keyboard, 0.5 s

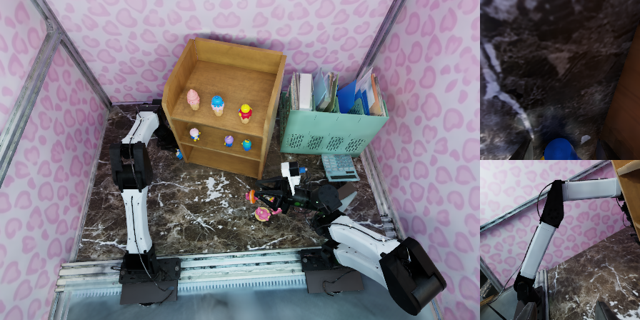R 51 724 292, -97 -14 18, 10 44 89, 43. L -264 952 564, 28 96 -2, 95 -28 -9, 48. Camera 972, -1 88 47, 100 1 0

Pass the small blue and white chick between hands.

-
